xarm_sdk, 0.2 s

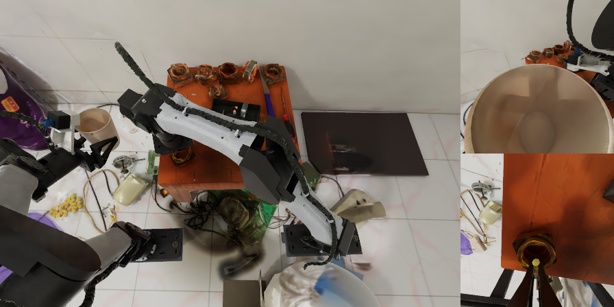R 268 160 67, 8 2 -100, 23 -97 0, 8. L 274 343 153, 80 -45 -40, -47 -88 3, 71. Camera 21 24 641, 37 -3 -93, -3 -100 2
right.set_servo_cartesian([267.8, 159.7, 67.4, 180.0, -4.8, 13.1])
right.set_gripper_position(72)
left.set_servo_cartesian([273.7, 343.2, 153.1, 175.5, -66.5, -24.2])
left.set_gripper_position(643)

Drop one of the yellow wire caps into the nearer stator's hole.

right.set_servo_cartesian([269.7, 159.5, 57.9, 179.6, -4.8, 13.1])
right.set_gripper_position(194)
left.set_servo_cartesian([273.7, 343.2, 153.3, 175.7, -66.6, -24.4])
left.set_gripper_position(410)
